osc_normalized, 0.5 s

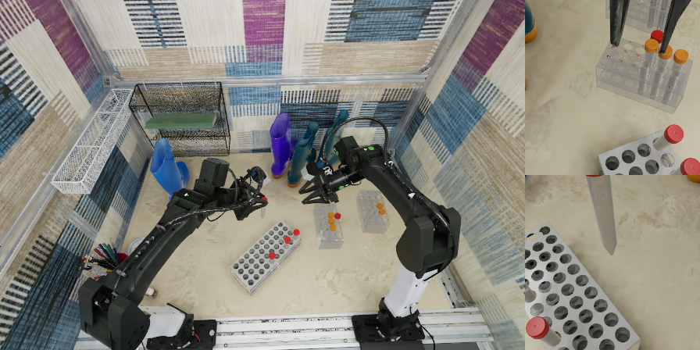R 325 -75 244, -12 84 -52, 99 11 -4, 35. L 297 56 271, 29 -78 -55, -93 -36 1, 20. Camera -107 58 887, 63 -1 -78, -3 -100 -1

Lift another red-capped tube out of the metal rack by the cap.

[0.001, 0.182, 0.013, 0.031, -0.014, 0.067, 0.22, 0.071, 0.011, 0.000, -0.002, 0.011, -0.085, 0.65]
